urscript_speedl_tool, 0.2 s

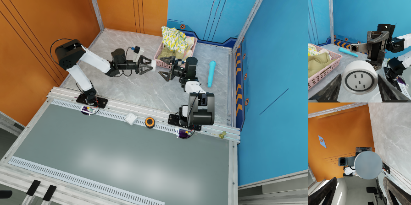R 37 671 683, -88 5 47, -4 98 -19, 91. L -23 686 709, 100 0 0, 0 -20 -98, 71. Camera 888, 0 84 54, 100 0 0

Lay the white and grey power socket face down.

speedl(in_tool([0.010, 0.047, 0.085, 0.02, -0.03, 0.04]), a=5) # right
rq_move(1) # right
speedl(in_tool([0.000, 0.000, 0.000, 0.00, 0.00, 0.00]), a=5) # left
rq_move(170) # left
